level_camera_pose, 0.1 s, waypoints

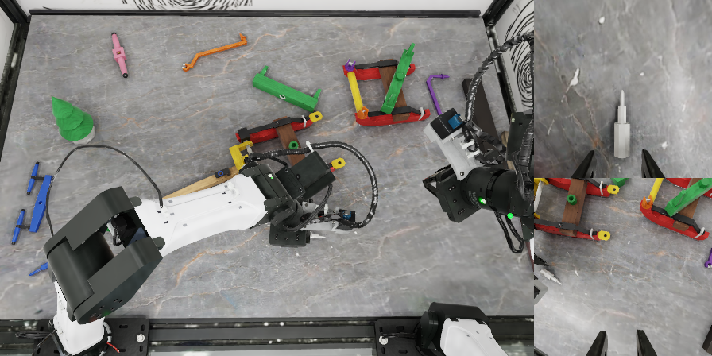R 278 639 245, -28 85 44, 85 0 53, 23. L 80 819 208, 34 94 -4, -11 0 -99, 34. Camera 853, 2 93 36, 100 -2 0
R569660311472585544585500553023 L520705302534594496489500401034

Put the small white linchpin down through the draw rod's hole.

R569660311472585544585501553023 L522709302534594497489501401034
